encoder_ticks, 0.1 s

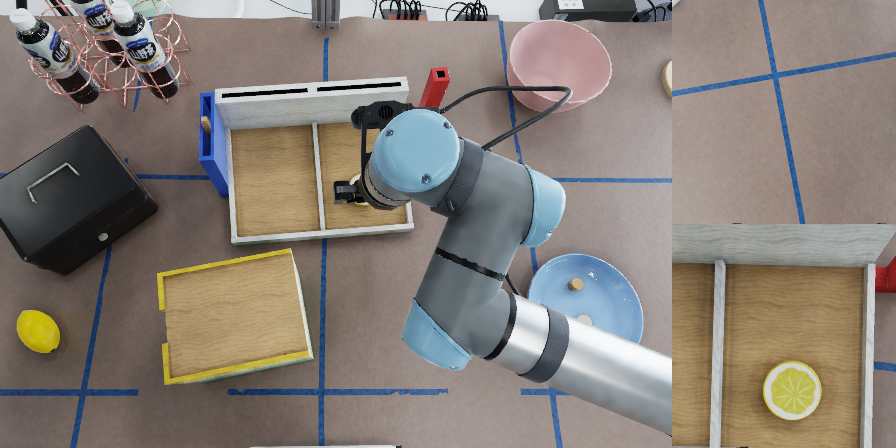R joints 33 -49 96 -91 99 61, 505 -89 125, 25 2 -97, 8 -100 0, 77. L joints -92 -85 -102 -86 -139 11, 453 802 247, 2 -6 -100, -20 -98 5, 88. Camera 229 -12 786, 33 -2 -95, -1 -100 2
2424,1496,3136,1017,3169,2743,77,1007,1085,893,1072,464,2170,88

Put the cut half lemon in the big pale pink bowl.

2430,1509,3102,1035,3178,2758,78,1007,1085,893,1072,464,2170,88
